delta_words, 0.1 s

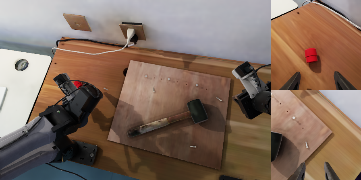R 268 606 177, -20 87 45, 87 -5 49, 36. L -278 662 234, -27 65 71, 86 -18 48, 61. Camera 709, -10 94 32, 99 11 0

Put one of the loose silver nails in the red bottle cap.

R left 17 down 17 away 10 tipaway 4 ccw 7 tipleft 1 close 1 L left 3 up 15 away 14 tipaway 12 ccw 5 tipleft 1 open 1
